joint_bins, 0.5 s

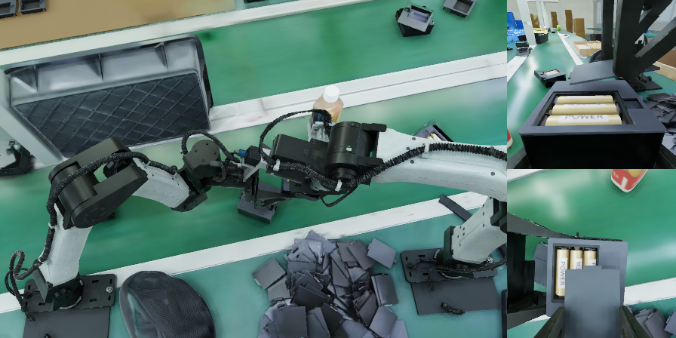R joints 73 97 90 -74 21 76, 160 -112 183, 38 4 -92, -8 -99 -8, 44. L joints -57 126 56 69 42 0, 187 -75 118, -16 -99 -1, -99 16 1, 83. Camera -148 7 884, 43 -1 -90, -7 -100 -2

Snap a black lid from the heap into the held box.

127 132 127 134 128 126 102 128 128 128 128 128 128 163
